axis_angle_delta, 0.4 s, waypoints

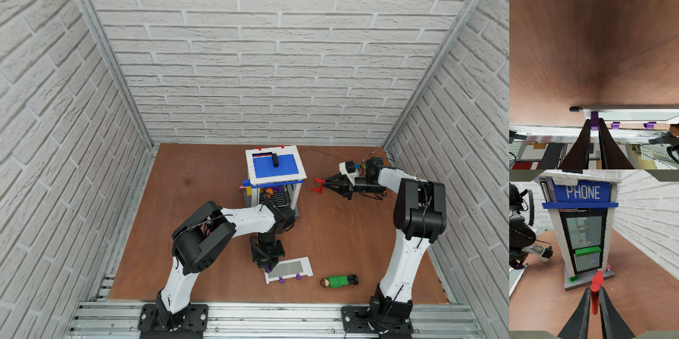R 425 -202 134, 17 97 -18, 98 -17 0, 11. L 146 18 25, -38 -7 -92, 18 -98 0, 9. Camera -121 68 897, 62 0 -78, 1 -100 1

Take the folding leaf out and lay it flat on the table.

right position: 0.0 0.0 0.0; rotation: 0.69 0.72 0.05 0.1; gripper: 0.0
left position: -0.2 0.0 0.0; rotation: 0.09 0.08 0.99 0.4; gripper: 0.0
